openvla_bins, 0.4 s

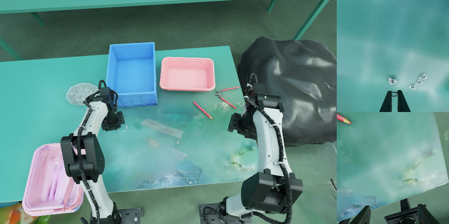R 284 83 761, 1 45 90, 93 32 -17, 59. L -253 78 931, 3 47 88, 94 -30 12, 8. Camera 899, -2 -44 -90

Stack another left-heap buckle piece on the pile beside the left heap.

128 128 128 128 128 128 164 129 128 128 128 128 128 11
